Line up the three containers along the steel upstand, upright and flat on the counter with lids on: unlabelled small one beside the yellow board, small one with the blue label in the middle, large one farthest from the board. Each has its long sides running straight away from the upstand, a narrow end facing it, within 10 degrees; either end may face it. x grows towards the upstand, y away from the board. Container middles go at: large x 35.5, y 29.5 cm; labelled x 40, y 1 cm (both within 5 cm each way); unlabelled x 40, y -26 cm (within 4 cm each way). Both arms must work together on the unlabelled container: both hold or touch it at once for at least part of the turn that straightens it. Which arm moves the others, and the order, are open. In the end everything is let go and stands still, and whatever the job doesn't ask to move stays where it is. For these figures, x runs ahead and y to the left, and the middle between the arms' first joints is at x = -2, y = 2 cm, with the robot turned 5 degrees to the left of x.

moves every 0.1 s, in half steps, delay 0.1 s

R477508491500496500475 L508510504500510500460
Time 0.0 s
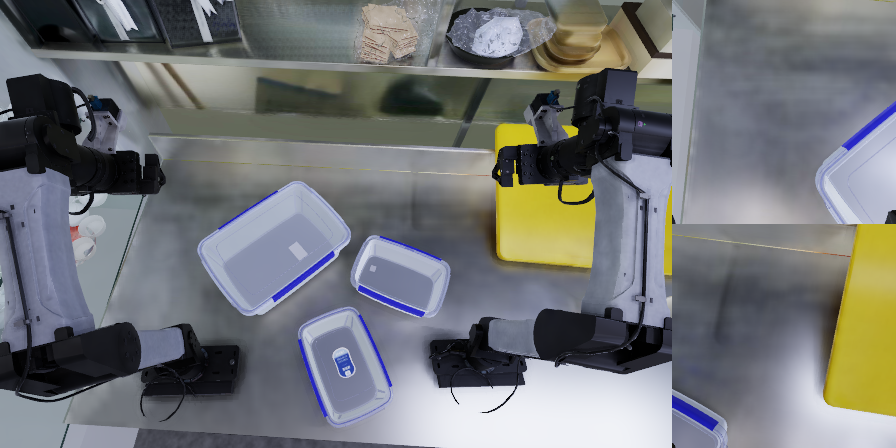C561 R591632354497588546600501505095 L414631347498588547600500504095

R456518484499492498475 L515520512500520500460
R435526474497488499487 L524528518502532499460
R428524468499488498500 L530528523504540499460
R428520468502490499500 L532526527506544498460
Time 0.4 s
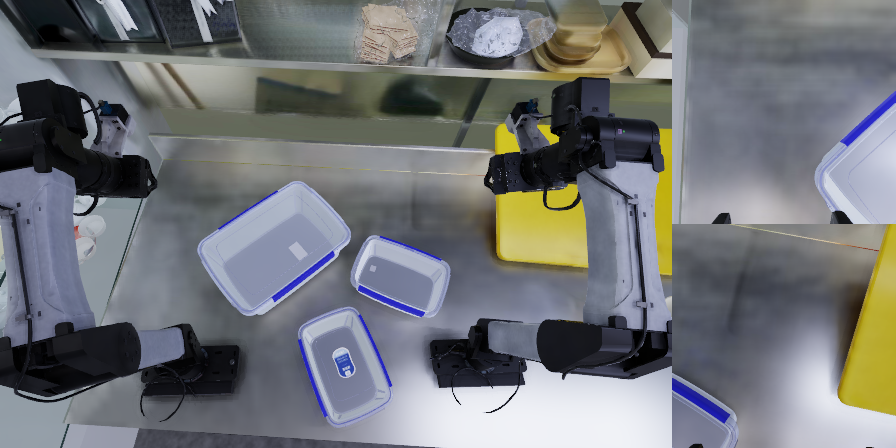C561 R581636351493590543599501514070 L416636348503589545600499495026

R430522470502492499500 L533526528508546497474
R432524471502494499500 L534526530508548497491
R433524472502496499500 L534530530508548497500
R435524474502496499500 L536530529508548497500
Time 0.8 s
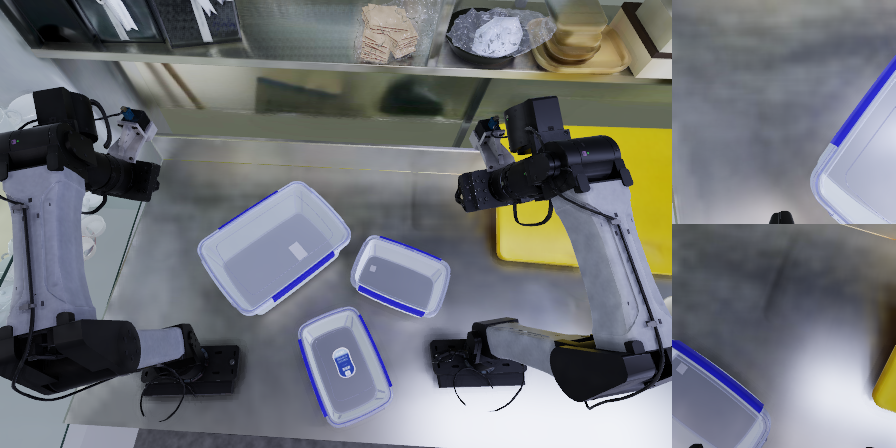C561 R568641346489591541597501524070 L420641351513589544597498475000

R436524476502496499500 L536528529508548497500
R436524476502496499500 L536528529508548497500
R436526476502498499500 L538528528507548496500
R436524476502498499500 L539530527507548496500
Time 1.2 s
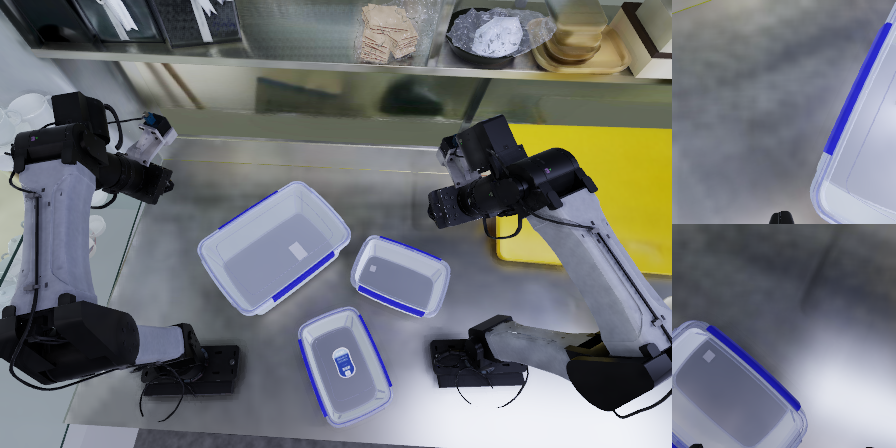C561 R555646341487591539595500532070 L424646354523588541589498455000

R434526477502498499500 L538530525507548496500
R435526478502496499500 L537530523507548496500
R433532479501496497500 L537532523507548496500
R432532481501496497500 L539532522506548494500
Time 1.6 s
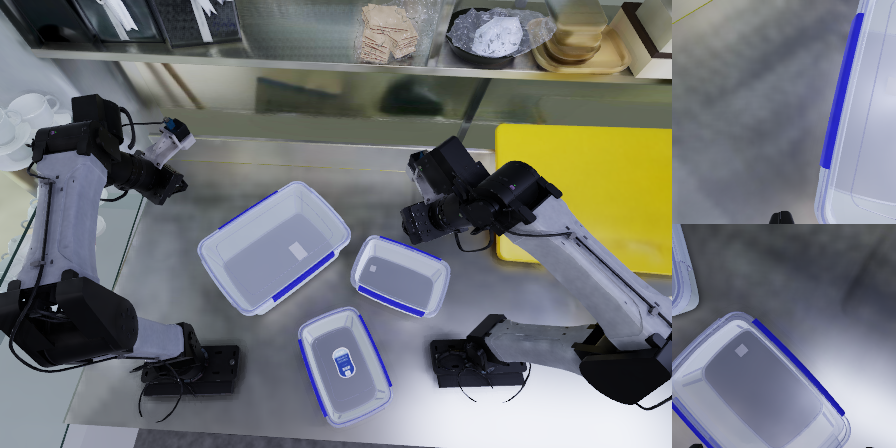C561 R543650336484592537592500539070 L428652358532588537578498438000

R431532479501496497500 L539532519504548495500
R429532480502496499500 L539532519504548495500
R432532481502496499500 L538530518506548494500
R432532481502494499500 L538528518506548494500
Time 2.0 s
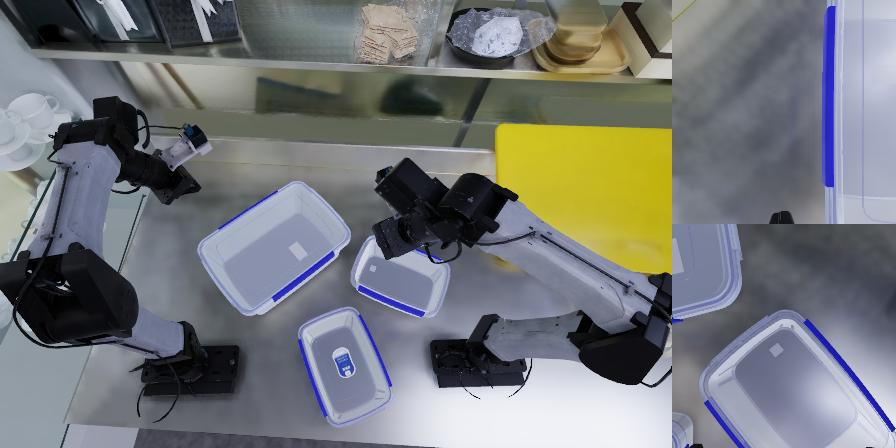C561 R531655331483592534589500546070 L432658361539587528563497422000

R429532480501494497500 L537526519507546493500
R428532478501492497500 L539524519506546491500
R426530479502492499500 L539520522507546493500
R425524481501492502500 L537516523507546493500
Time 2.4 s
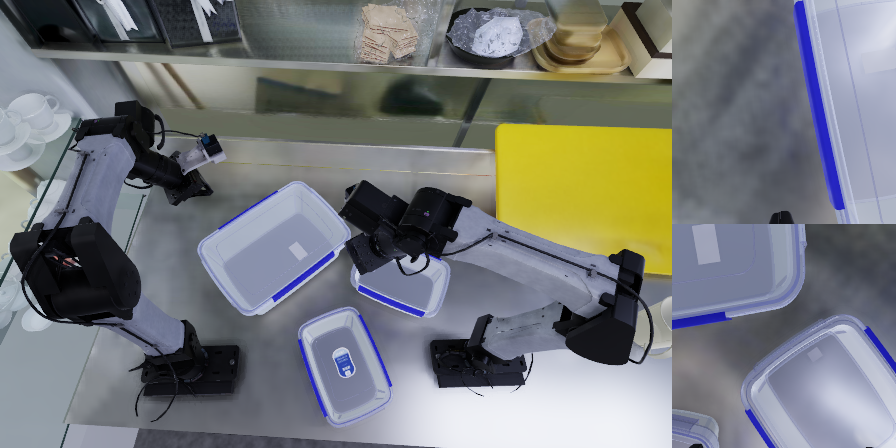C561 R519662326483594531585499552070 L436665364545587519546496411000

R423518482502492503500 L538518521506548491500
R418516482502492503500 L537520516506546491500
R420514481502490503500 L538520513503546491500
R442506488502494503500 L531510503502534492500
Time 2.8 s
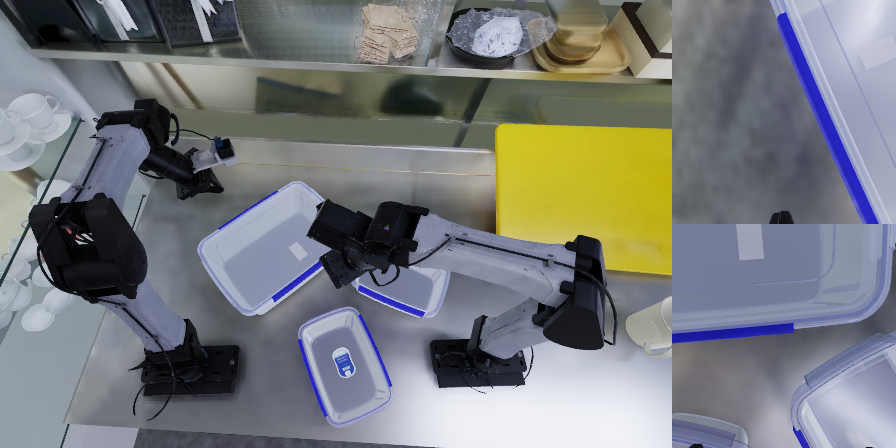C561 R507667322481594528581499558070 L440670368549586512526499403000

R450504490502494503500 L528506503501530490500
R455502489502496503500 L526504499499528491500
R452504486502494503500 L527506501499526491500
R461506488 L525506498496522491500
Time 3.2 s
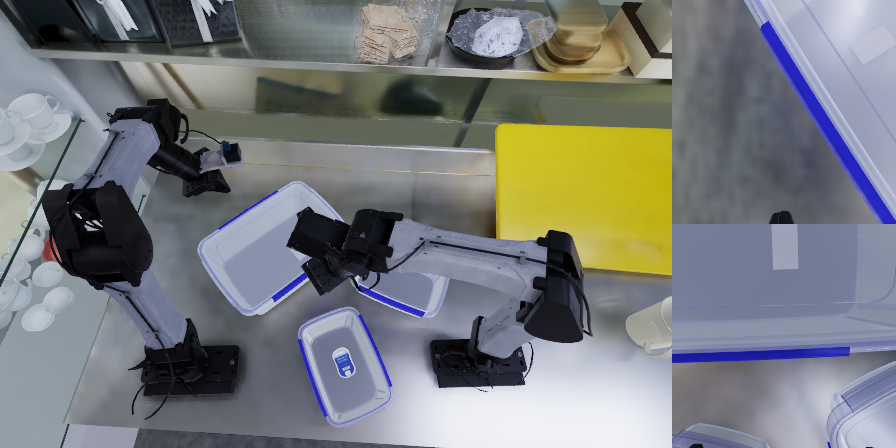C561 R500669320479594527579500561070 L442672371550586507513500401000

R467504491503496501500 L523504494496520491500
R471500493 L521500496496516491500
R472500494501498502500 L520498494496516491500
R476500497 L520498494494514492500
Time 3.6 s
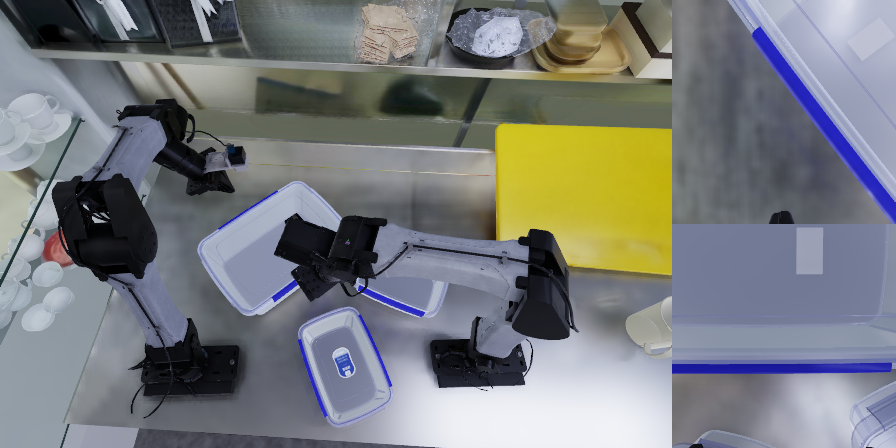C561 R496671318479594527577500563070 L444674371551586503505501400000

R478500496503498501500 L519498492494512492500
R478500493 L519500492494512492500
R478500493500496500500 L518500491494512492500
R483498497 L516498492494508492500
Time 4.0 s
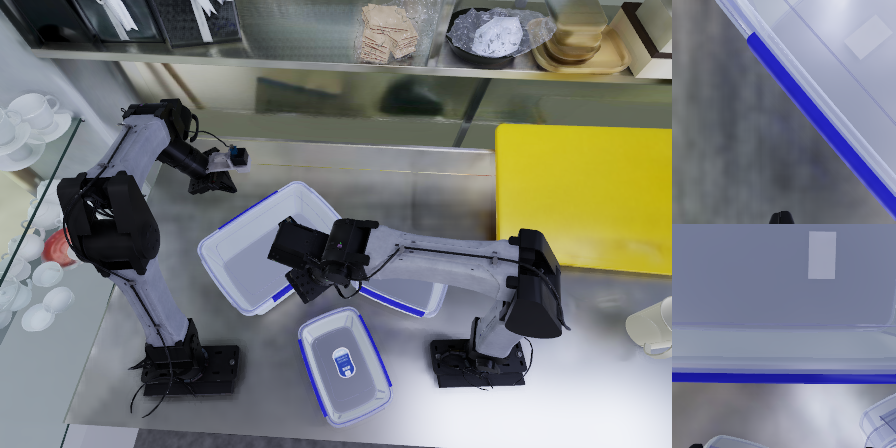C561 R493672318478594526577500564070 L445675372551586501500501400000

R490496499 L515496490493506490500
R494496499 L515494490493504490500
R496496498 L515492490492504491500
R496496498 L515492490493504493500
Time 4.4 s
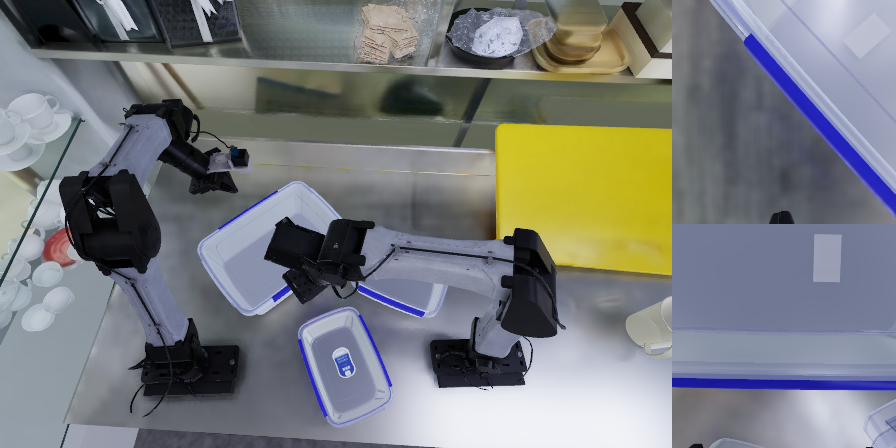C561 R492672318478594526577500564070 L445675372552585500499501400000

R496496498 L512494489493502493500
R496496498 L508496490494502494500
L504498495
hold
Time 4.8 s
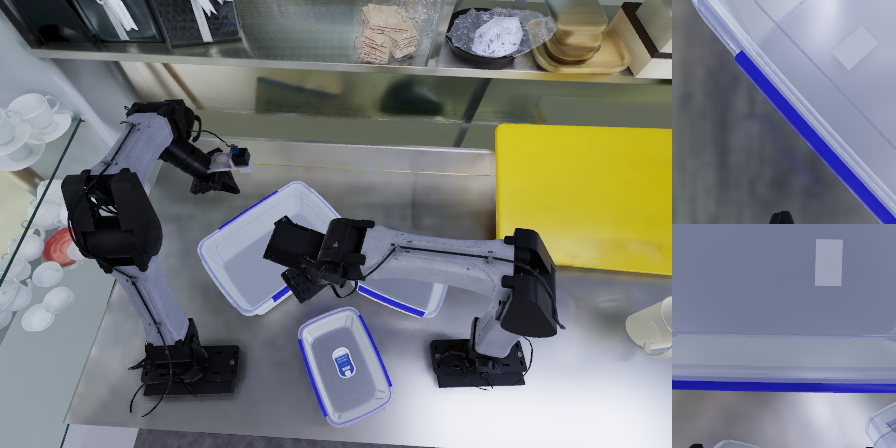C561 R491671318477594526577500564070 L447675371555584497497498400000

R502502496
R503502498
hold
hold
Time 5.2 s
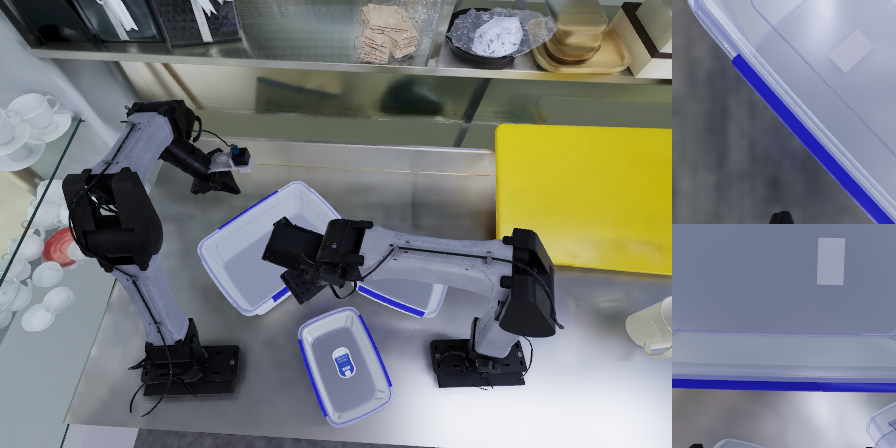C561 R491671317478594526576500565070 L447675371555584496497498400000

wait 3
R503518501 L502516499
R504534499501502502500 L506532498
R506560498 L508554497
R508578497 L511570495
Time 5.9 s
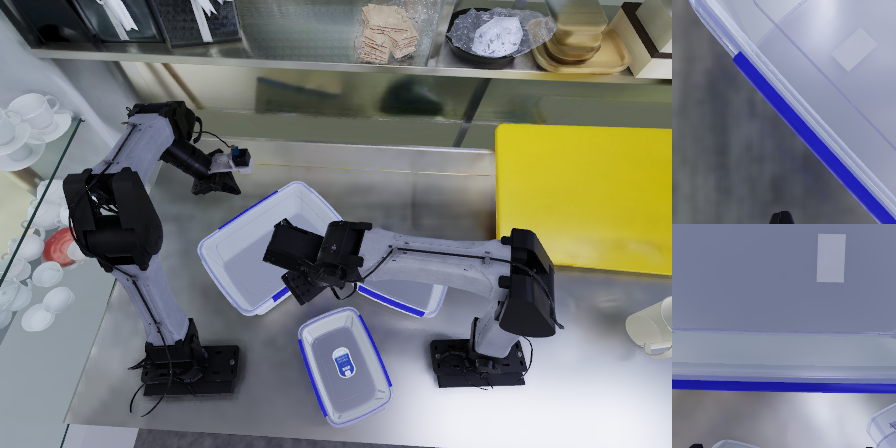C561 R493676317480594526576499565070 L447678370555584496497498400000

R500580500 L511576498
R492580506504502507500 L508580502
R482578512503502508500 L512580499
R479580519503502508500 L516576494
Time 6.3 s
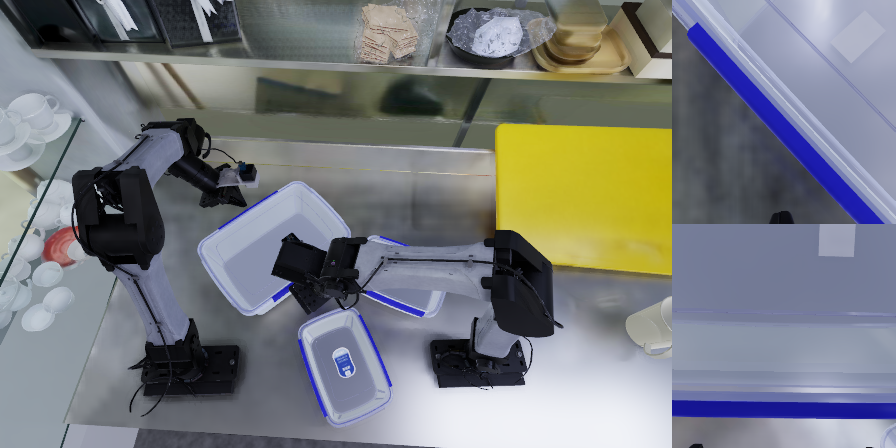C561 R494689316481595525576498565070 L449689368555583495496497400000

R471556529506502508500 L523552484
R468532536507502510500 L529532478502498499500
R466508542512502514500 L528508477494498492500
R468494545519502518500 L528488477490496485500
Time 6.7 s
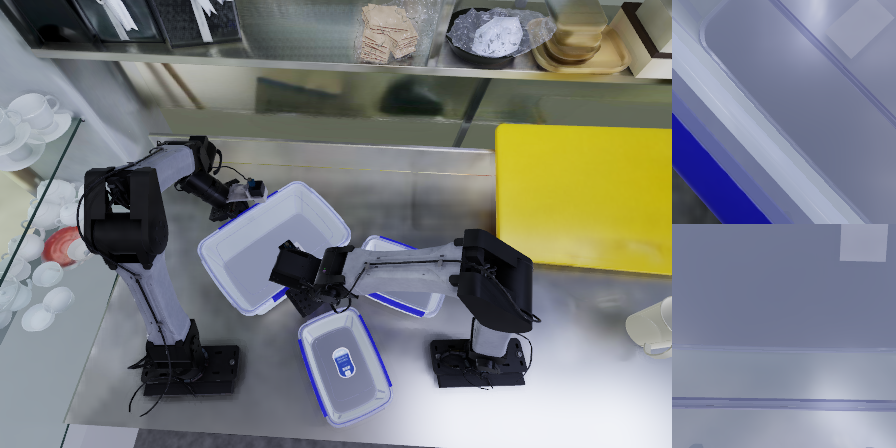C561 R490696319479594526576499564070 L452697365555583493495495400000

R469488547519498518500 L519482478487492484500
R466486557522496522500 L515482476483490482500
R462484573522484522500 L495482482484480484500
R458484588520474523500 L479484487486470486500
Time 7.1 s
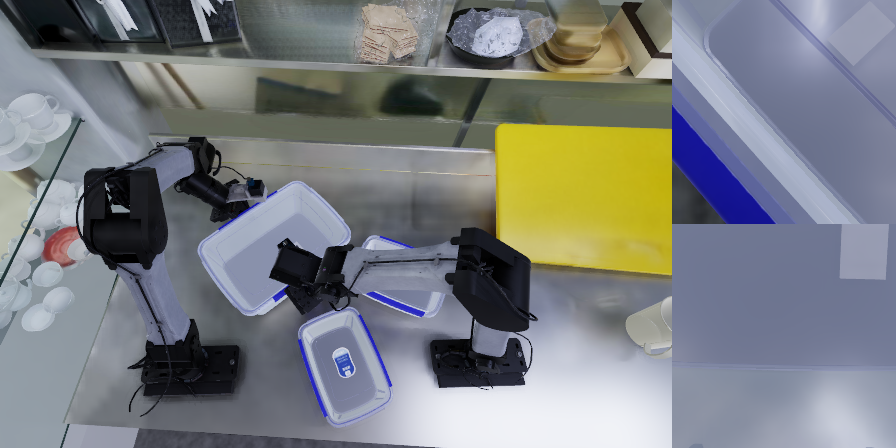C561 R490697321477593528574498567070 L451696366558581495499494400000

R453482603517464522500 L466486492487462487500
R448484607516460523500 L460488493488458489500
R441482609516456523500 L456486496492456491500
R433476609514454524500 L455484501496456493500
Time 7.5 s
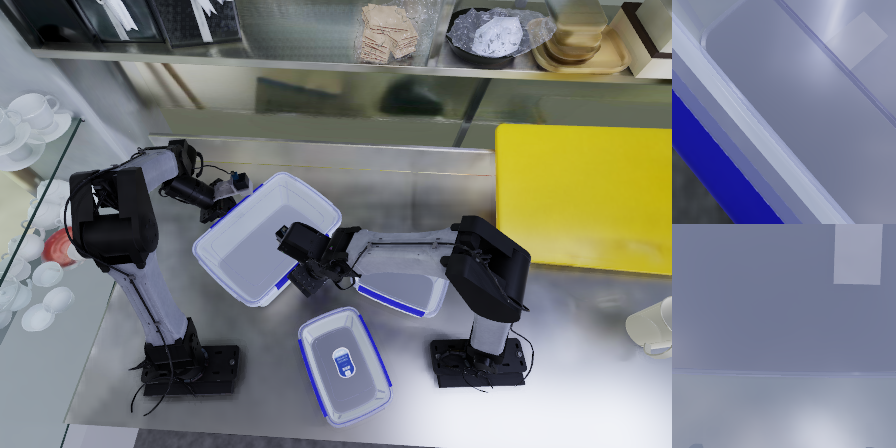C561 R489698333470592524561499579070 L442697368561579504519491402000

R428472608515452526500 L457484504496458493500
R424468606515452526500 L462484504496460493500
R423466602513452527500 L466486503496460493500
R422466600513454527500 L468486502496462493500
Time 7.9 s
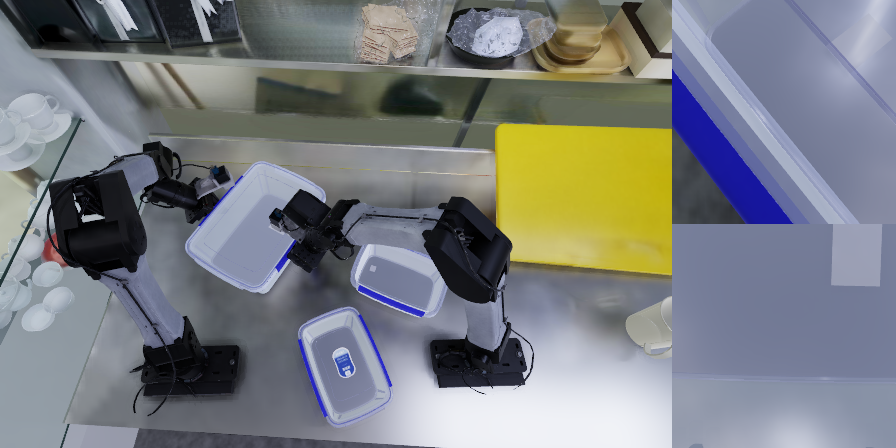C561 R484699347464592517544501590070 L431697372558580519541491409000

R420466597513454527500 L473486503496464493500
R421464594512456528500 L477486506496466493500
R419464588512458528500 L479486504496468493500
R421464577512462528500 L485486503496472491500
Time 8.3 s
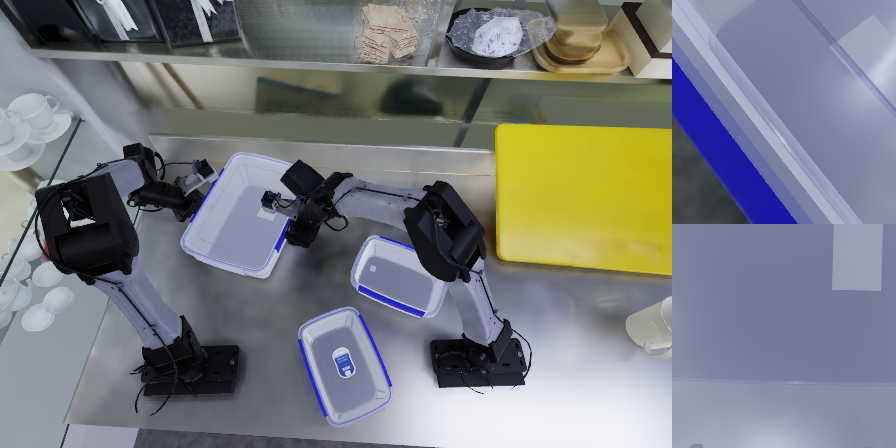C561 R478700361458590509527502596070 L422697375553580530559492419000

R431464558511468527500 L496486498496480491500
R435464546508474526500 L503486498497486492500
R439464538507478524500 L508486497497490492500
R440464533505480526500 L509486499497492492500
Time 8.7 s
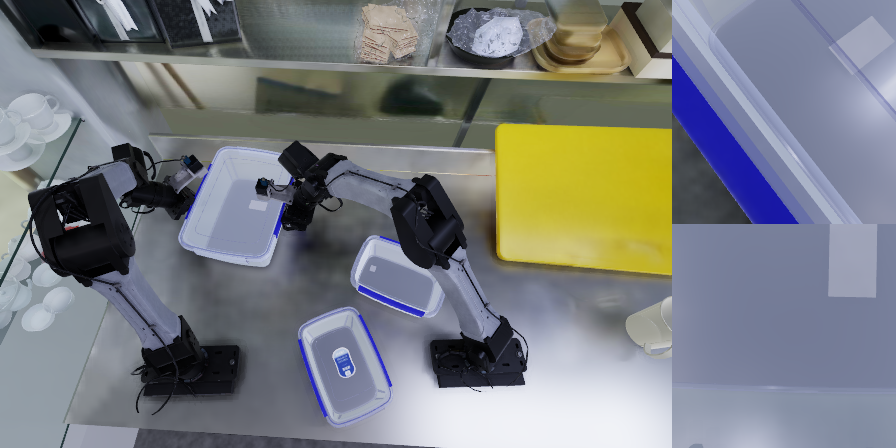C561 R474699370456589506516502599070 L418696377549580535567491426000

R441466527505482526500 L512488499497494492500
R446466519505486526500 L516486499498496494500
R447466518505488526500 L518486502500498493500
R446464517504490524500 L517486503500498493500
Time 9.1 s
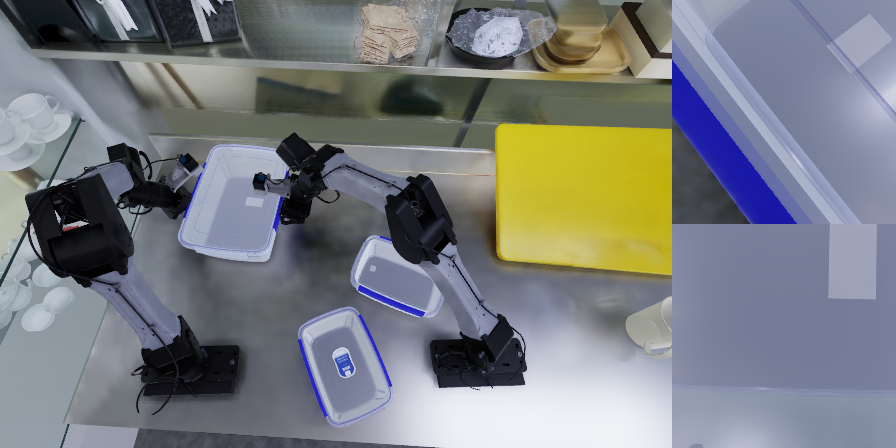C561 R472700373455589503511502599070 L416697377548580536570490429000

R443464519505488526500 L514486507500498493500
R443466519505490526500 L513488508500500493500
R446466517505490526500 L519490507502500492500
R450466512504490524500 L522492500499502491500
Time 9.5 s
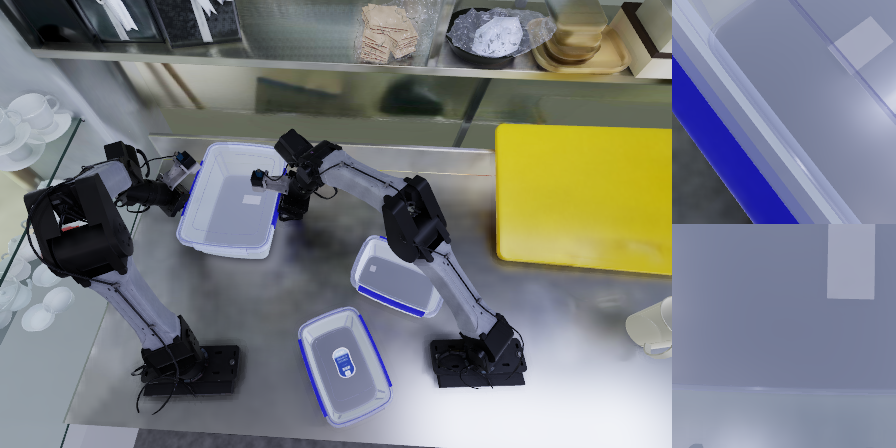C561 R470699376454589503509502600070 L414696379546580538572491431000

R453466505504492524500 L525492498499502491500
R456468503503492522500 L527492497499504491500
R455468501503492522500 L527492497499504491500
R455468501504492524500 L527492497499504491500
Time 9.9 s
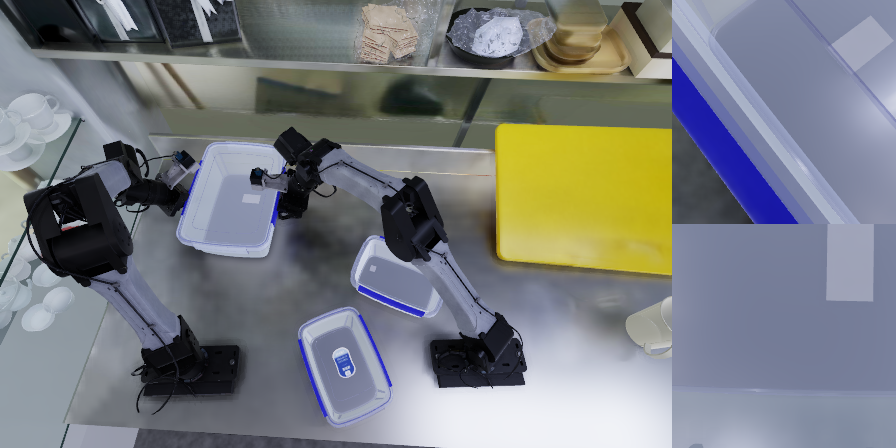C561 R470699376454589502509502600070 L414696379546580538572491431000

R455468501504494524500 L525492498499504491500
R455468501504494524500 L525492498499504491500
R455468501504494524500 L525492498499504491500
R465472502504494517500 L515494497500504500500
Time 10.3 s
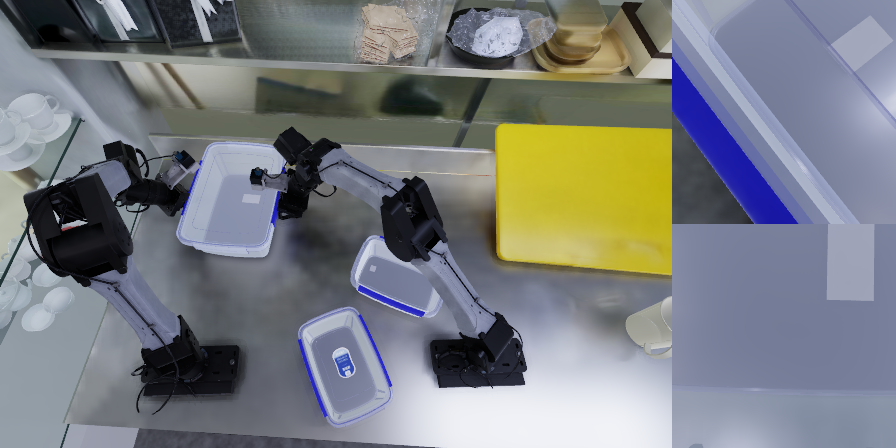C561 R470699376454589502509502600070 L414696379546580538572491431000

R474474501503494508500 L506498498501504509500
R490476499501494502500 L493500500501504516500
R504480499502494496500 L478500500501504523500
R519472497503494498500 L471486500502504521500
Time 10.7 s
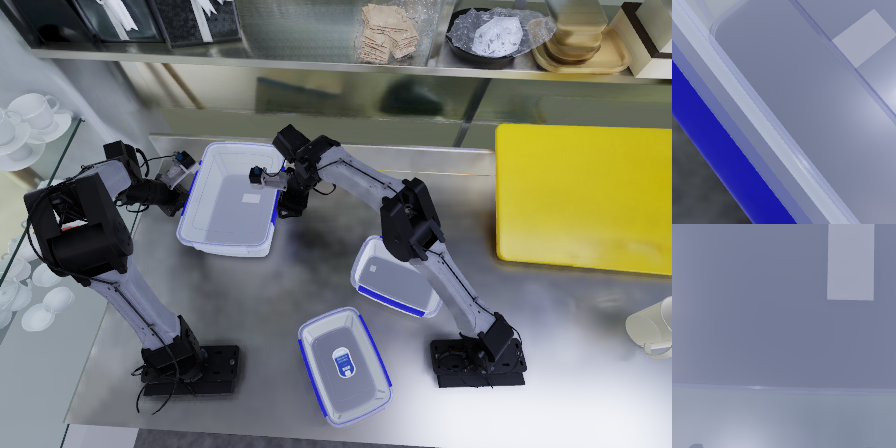C561 R471697376456590502508502600070 L413696379544582537572492431000

R529462497 L461470502504502517500
R531438496 L462446504504500514500
R525404498503496505500 L464430504503500512500
R516376506509498511500 L467418501503498512500
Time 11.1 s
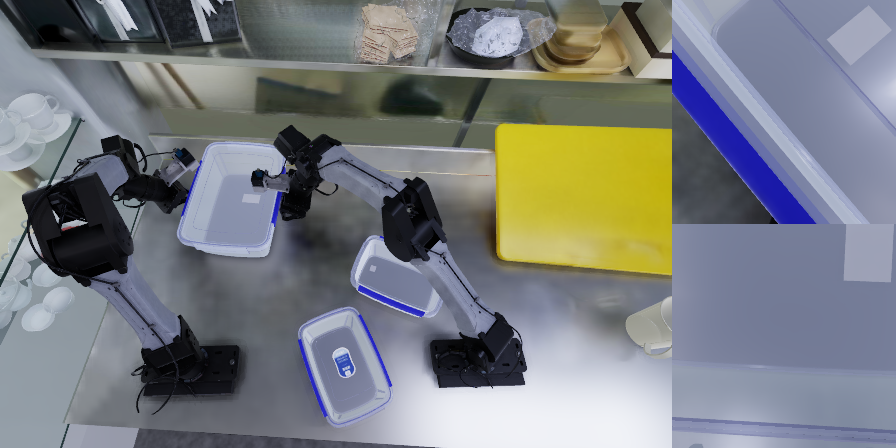C561 R473696374459591499505503600070 L412692380543583535570493429000

R514360510513500516500 L471410496502498511500
R528370503512496514500 L490414478502492511500
R540384499511494512500 L507420464502488511500
R553412496504490507500 L528436448502484511500
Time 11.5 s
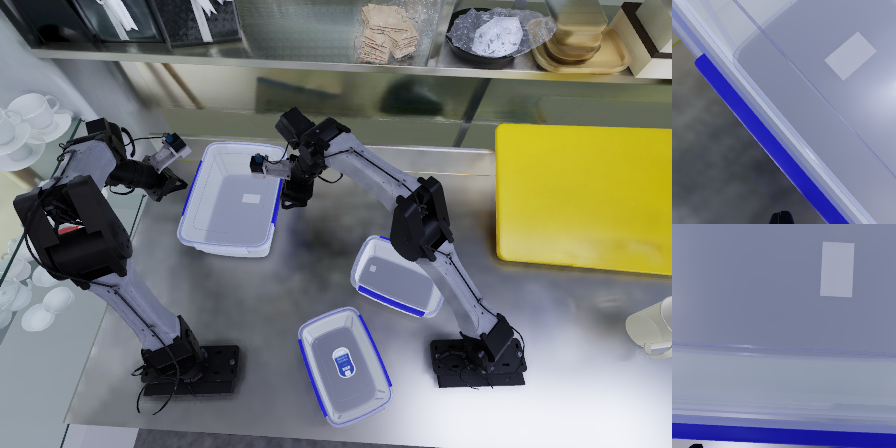C561 R475680376454589505505497600070 L411679379542583537571496429000

R564436491498488501500 L541456439498480508500
R568460486494486494500 L550478438496476508500
R567470482490486492500 L544486444498474508500
R566468480491484494500 L540490452502472511500
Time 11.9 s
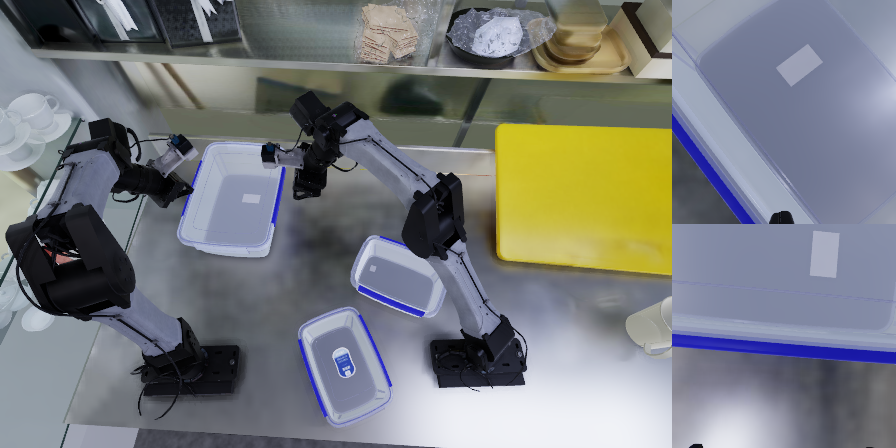C561 R484676376458591502501499600070 L422674368540584536574493433000

R563460479493484497500 L536488457505470511500
R563460479497484499500 L538488463505468511500
R563458479498484501500 L536490464505468511500
R562462478499482503500 L537494466507466510500
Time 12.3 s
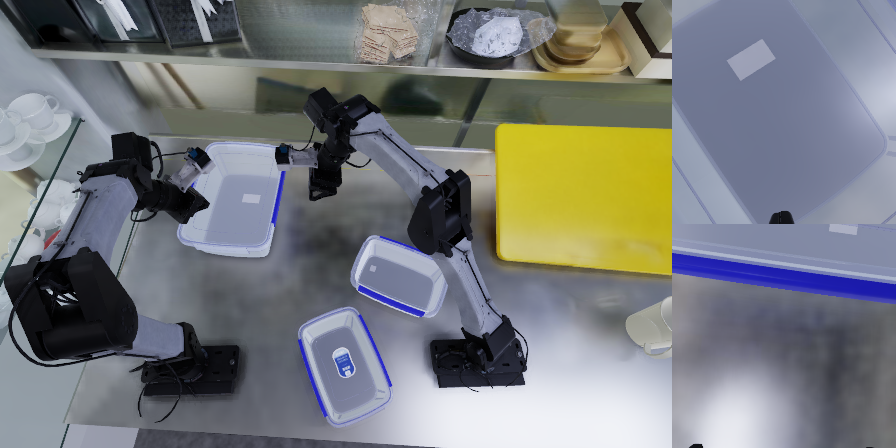C561 R493674375462592497495501600070 L434672358536585538579493439000

R560468479499482503500 L537496466507466510500
R559476477499482503500 L537498468507464510500
R558478478499484503500 L536496471508464509500
R555478478499484506500 L535498474508462509500
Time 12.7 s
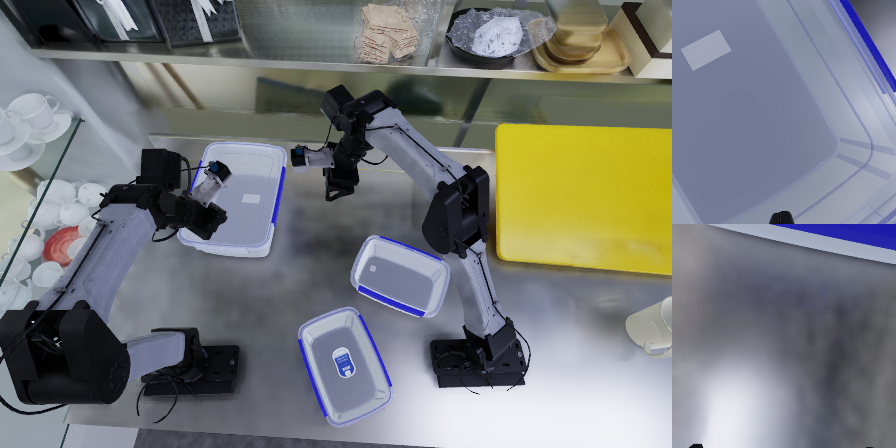C561 R502673373464593495488501599070 L445673349532587539583494445000

R553476479499484506500 L534498475510460508500
R553478479501484504500 L536498478510458508500
R553480479501484504500 L534498479512458507500
R553482474501484504500 L535498484512456507500
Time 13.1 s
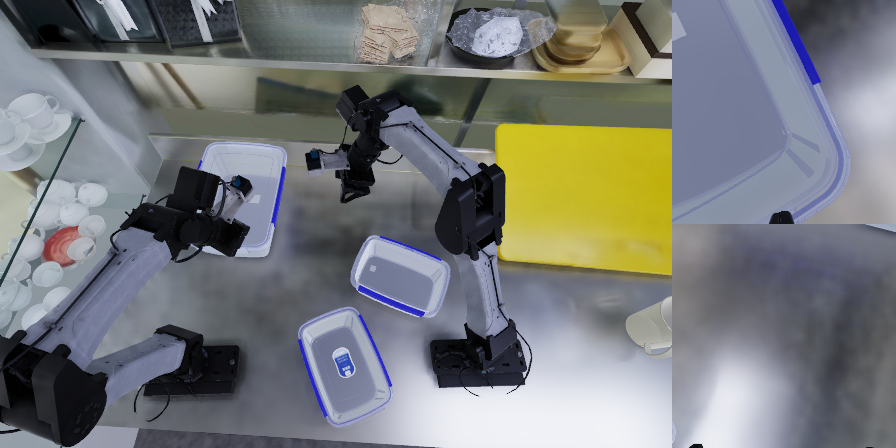C561 R510673372466594492482501598070 L457673340527588539587496451000

R552482477501484504500 L535498484512454504500
R552482477501484504500 L536498486512454504500
R551484476501484504500 L535500484512454504500
R552486473499484503500 L536500486512454504500
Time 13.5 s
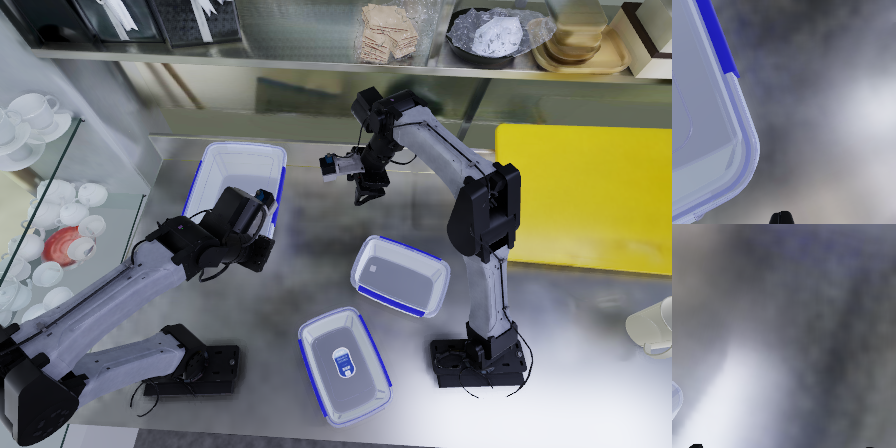C561 R518673371467594491476501597070 L469674332522589540591497458000

R552486473499484503500 L538498489514454503500
R552488473499484503500 L544488494517454501500
R554490469498486501500 L549482498519454497500
R555490468498486501500 L553480501521454496500
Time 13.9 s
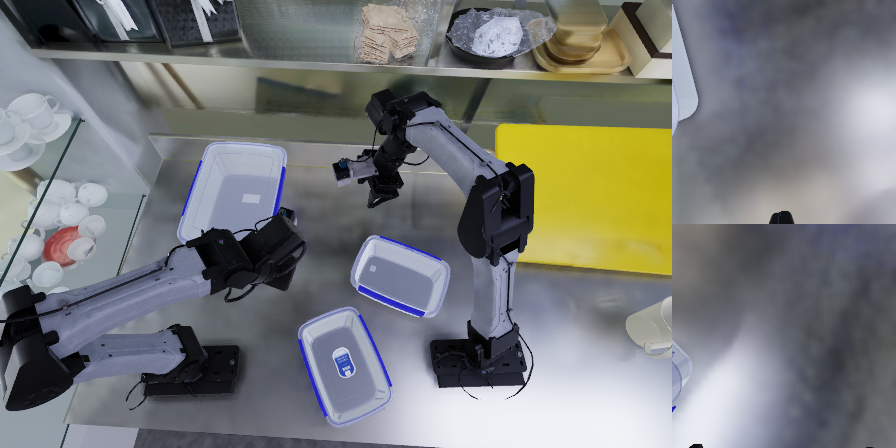C561 R524674369468594489470501595070 L479677324513591540595501467000

R554490469498486501500 L554484498521456496500
R554492469500484500500 L557484498519458497500
R554494466500484500500 L557484498519458497500
R555494463499484498500 L558486497518460495500
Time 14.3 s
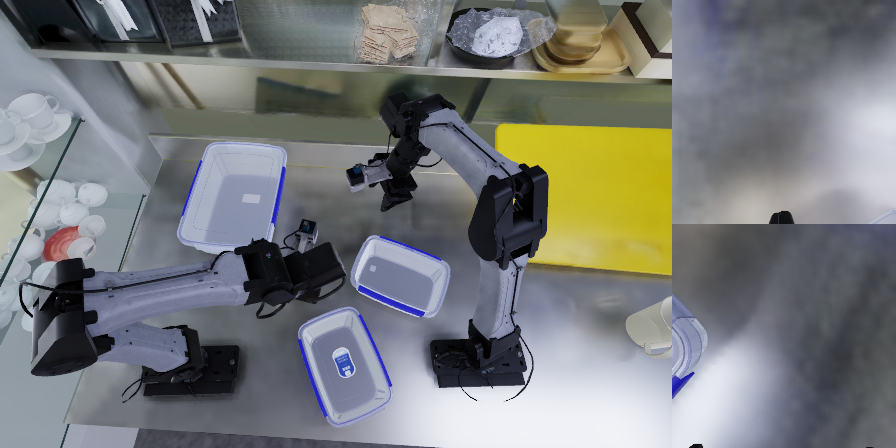C561 R531675367470594488464501593070 L491678318506591542598503479000

R554494466499486498500 L559488494520462494500
R554494466499486498500 L559488494518464495500
R555496463499486498500 L560488496519466497500
R555498463499486498500 L561490498519466497500
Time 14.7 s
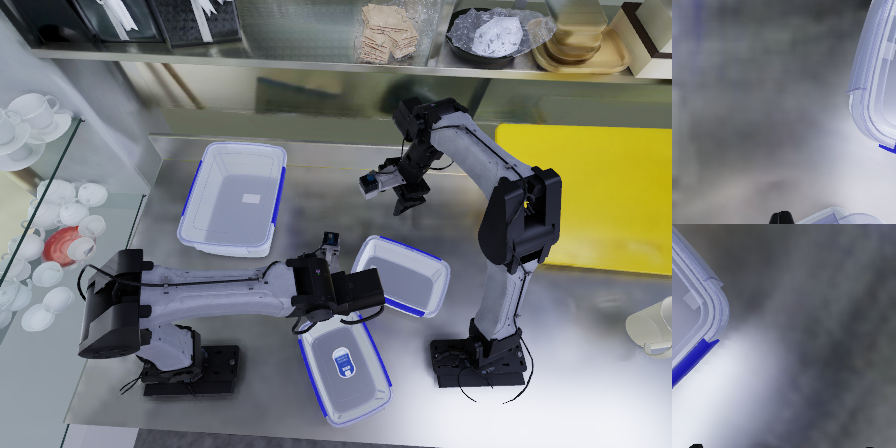C561 R538675364472595487459500591070 L504679312502590543600502491000

R555498463499484498500 L560492496519468497500
R554498462499484498500 L559492494518468498500
R554500462501484497500 L560492496519470499500
R553500460501486497500 L560494496517470501500
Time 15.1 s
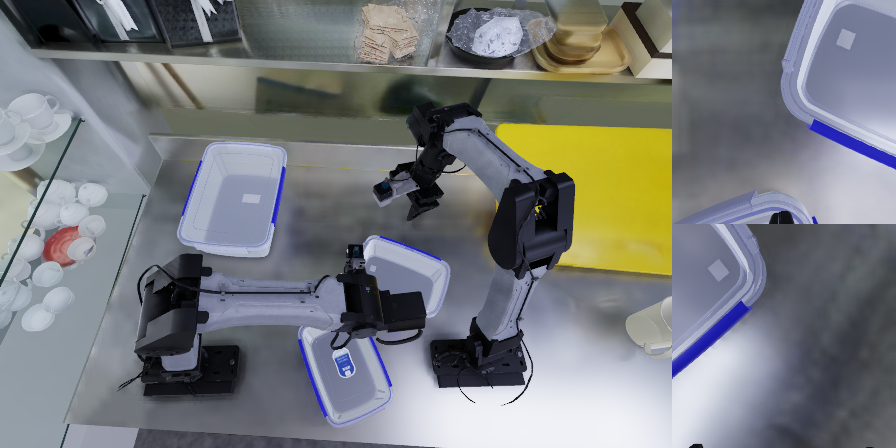C561 R545677361474595486453501588070 L517680306498590543600502502000

R549500462501486497500 L555496499518472502500
R538498470500488500500 L530494509518478502500
R533498473500490500500 L521492510517480503500
R532498472500490500500 L518490512517482503500
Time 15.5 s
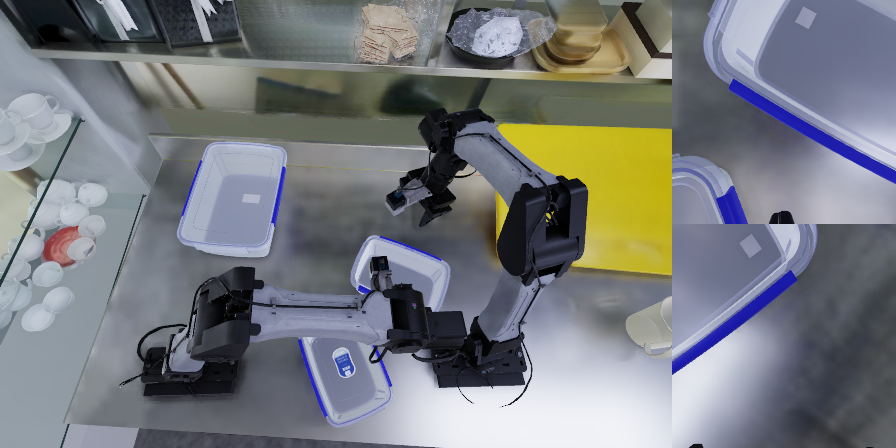C561 R551677359476596485449500586070 L526682302493590543599502511000

R532498472500492500500 L527490511517482503500
R528496474500492500500 L518496512517486503500
R525496476500494500500 L510496515516488506500
R521498477 L504494517515490504500
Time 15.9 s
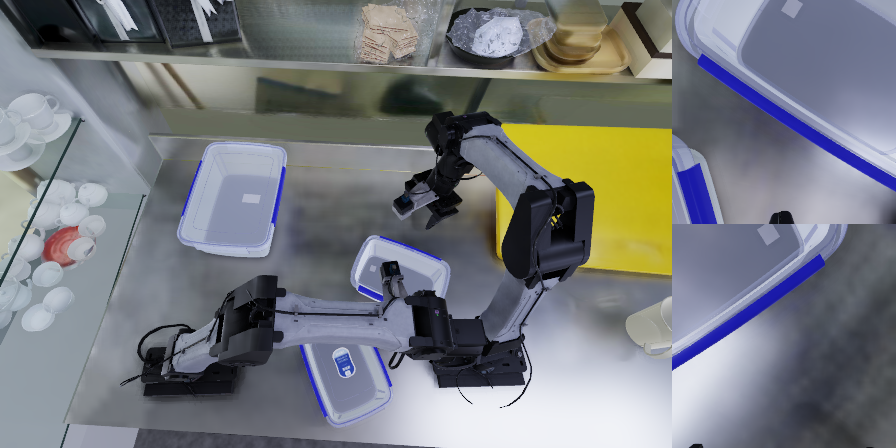C561 R554678357477596485446500584070 L532682300491590543599502517000

R519498475498496501500 L508492519517490503500
R518498476 L505494518515492504500
R518496476498496501500 L507496517515492504500
R518496476 L505498518515492504500
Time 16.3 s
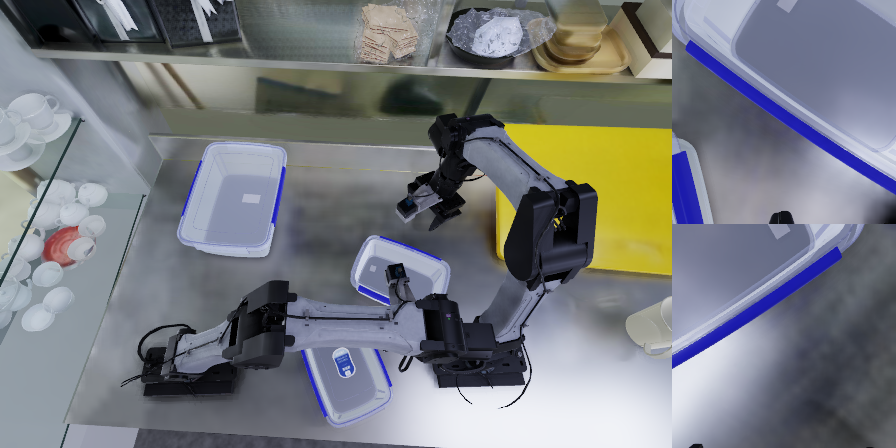C561 R556678356477596485444500583070 L535682299490590543598502520000

R518496476 L504496517515494504500
R516496477 L498496518515494504500
R513496479 L494494521514496503500
R509494482 L491494523514496503500
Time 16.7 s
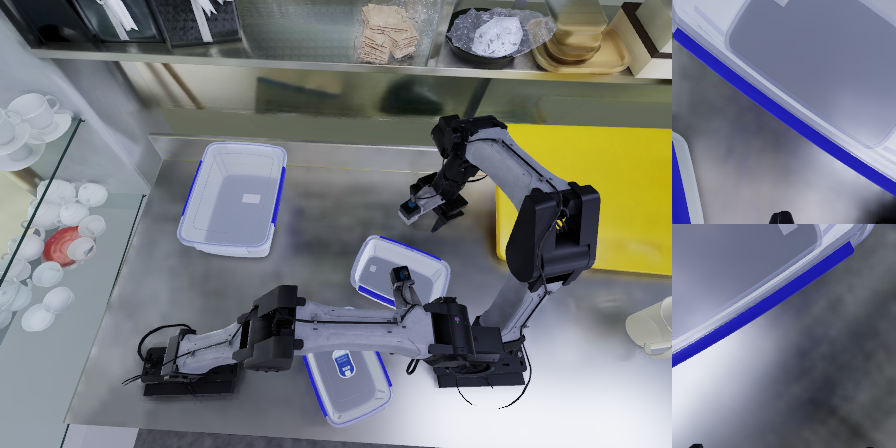C561 R557678356478596485444500583070 L537682298489590543598502522000

R508496480 L492494524514498503500
R508494480 L492494524514498503500
R508494483 L492494524514498503500
R505496489 L494494523514498503500
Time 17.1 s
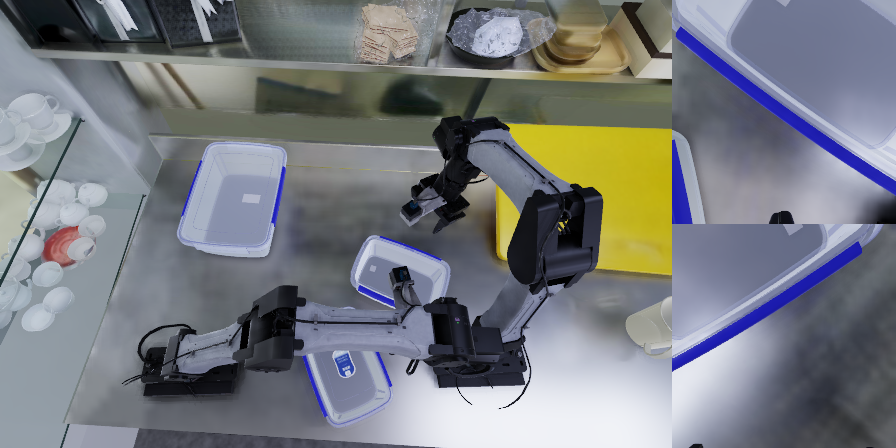C561 R558678355477596485443499583070 L537682298489589544598502522000

R502500489 L493496519511498502500
R501502490 L494498513509500503500
R499500491 L497500509
R499498496 L498502504
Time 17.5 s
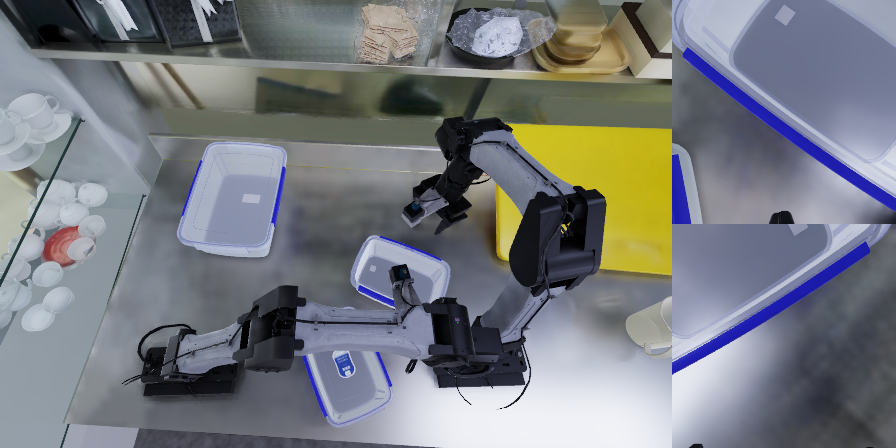C561 R558678354478596484443500582070 L536681300488587548598501522000

hold
hold
L500504500
L499504498
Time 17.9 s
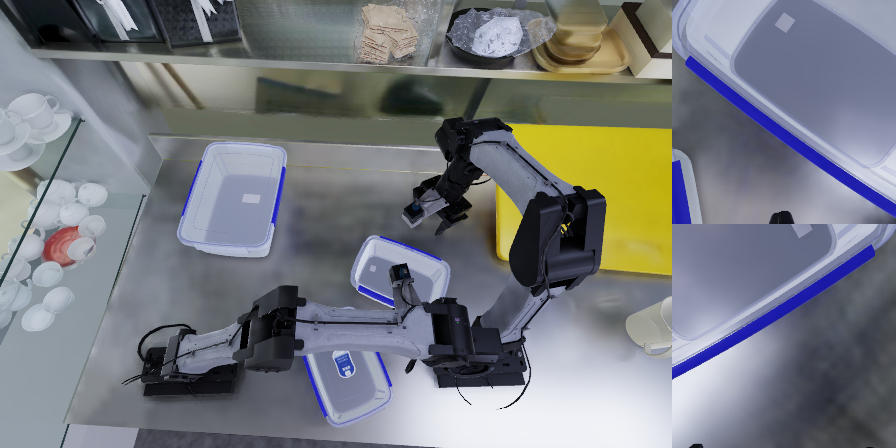C561 R558678353478596484443501582070 L536681301487586549598502522000

hold
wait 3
R497520502499500503500 L498520501503500501500
R494538502496500505500 L495540503506500501500
R492566503496500505500 L497560507507502500500
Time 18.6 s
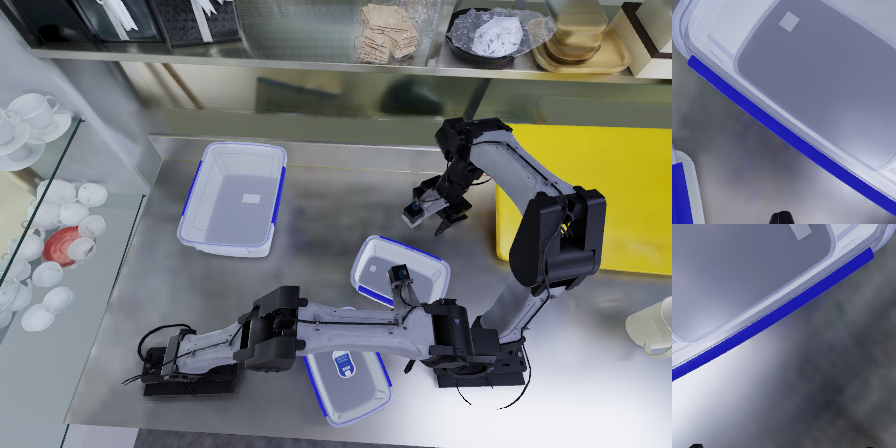C561 R558679353477596483444501583070 L534685301484585549597506522000

R490584507497500507500 L508566509507502493500
R489594505 L524560518506502487500
R487594502 L534556526506502484500
R483566497502500503500 L543532536506502484500
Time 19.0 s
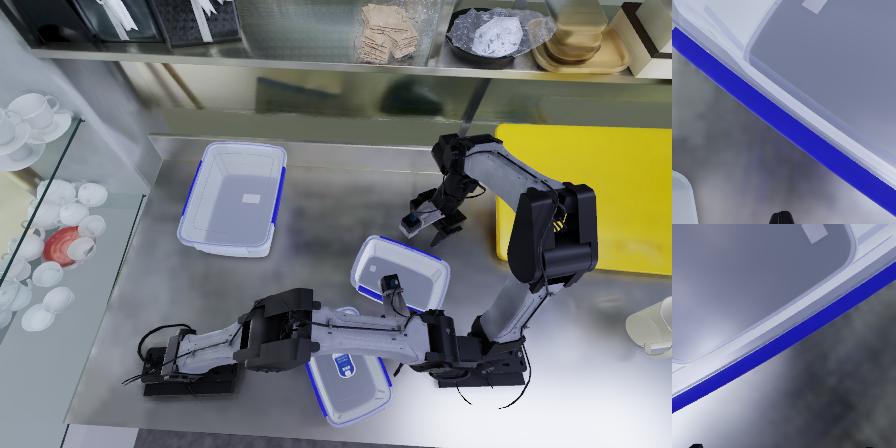C561 R557690350475594479444503583070 L532697302482584551597507522000

R477542491502500503500 L541518547508502487500
R475522488494502506500 L537500552514502486500
R473510477485502510500 L538484549524502482500
R484506484485504510500 L539476544524508482500
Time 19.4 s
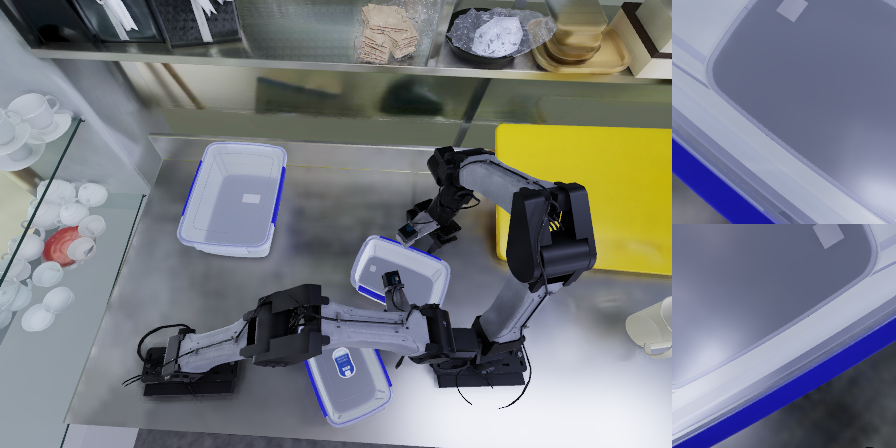C561 R556694348473594479443502582070 L535701308484582555597503523000

R496504483482508509500 L534476544522514483500
R513504494482514509500 L539476563519524482500
R529506500484520508500 L542468578516532480500
R543506510486524507500 L551452591512540478500
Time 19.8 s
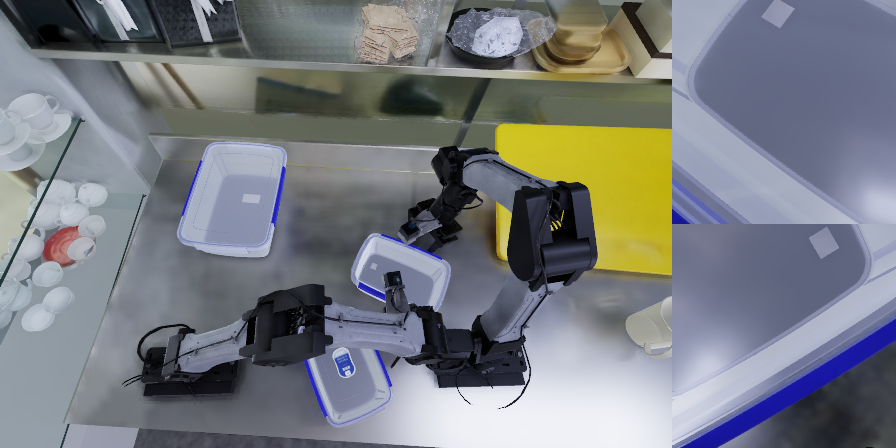C561 R558694349468592479449502586070 L534705312488579560599504514000

R549506516489526505500 L560442597511544476500
R547506519489524505500 L568444599511548476500
R544508519490524507500 L573446595511552476500
R542508520490524507500 L577448593509554474500
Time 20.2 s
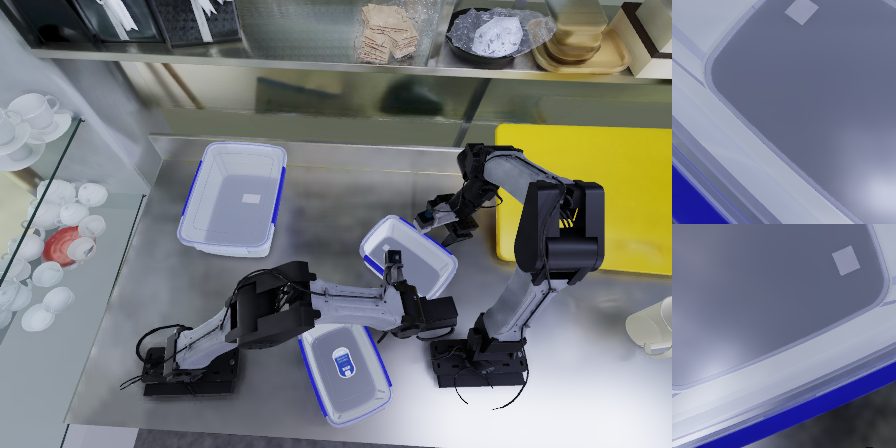C561 R568694354464592484462501593070 L536705326500579562600504495000

R540508521492524506500 L580448591507556474500
R538508525492524506500 L583448592507554474500
R537508526492524506500 L583448592507554474500
R532510527492524506500 L584448590507554474500
